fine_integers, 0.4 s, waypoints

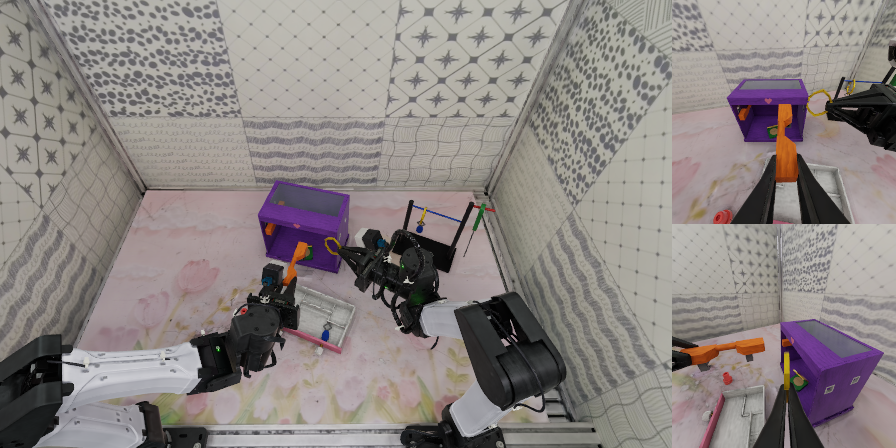R 355 -80 200, 56 83 -4, 83 -56 1, 4. L 271 39 209, 94 -26 -22, -27 -96 0, 21. Camera -117 -56 884, 63 -1 -78, -1 -100 1
35537,-7981,20023,-16706,-8902,-16112,407,27119,3913,20919,23114,-3192,18473,2070

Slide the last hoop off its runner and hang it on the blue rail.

30817,-13208,21327,-18822,-8359,-15820,0,27609,3644,20093,22416,-1383,17286,0
